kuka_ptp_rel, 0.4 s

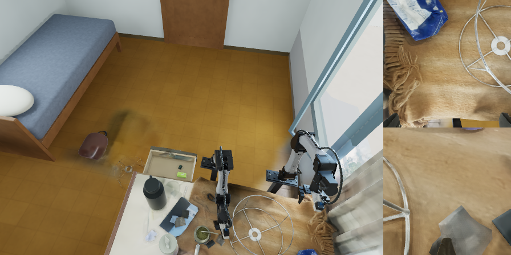R joints 14 114 51 24 -2 -4, 465 -111 17, 75 22 -62, 31 -95 3, 0. L joints 13 76 97 -84 6 12, 271 275 305, 47 0 -88, 0 -100 -1, 93. Camera 787 -227 1500, -58 -13 -81, -22 97 0

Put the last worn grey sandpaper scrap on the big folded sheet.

R: PTP_REL {A1 -2.91, A2 -7.43, A3 -7.78, A4 -4.08, A5 -2.68, A6 -4.05}
